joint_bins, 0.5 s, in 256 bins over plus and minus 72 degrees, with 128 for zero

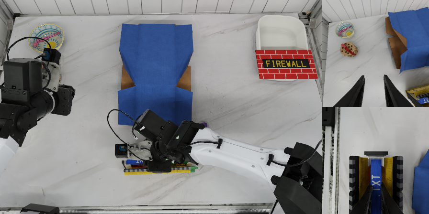R joints 57 101 66 -34 -14 -32, 176 47 59, -2 43 -90, 100 4 0, 19. L joints -7 68 61 -43 2 2, 324 256 198, 62 -11 -77, -18 -98 0, 41. Camera -7 6 846, 40 0 -91, -1 -100 0

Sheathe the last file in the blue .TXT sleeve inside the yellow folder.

128 128 129 127 128 128 94 128 128 128 128 127 128 116
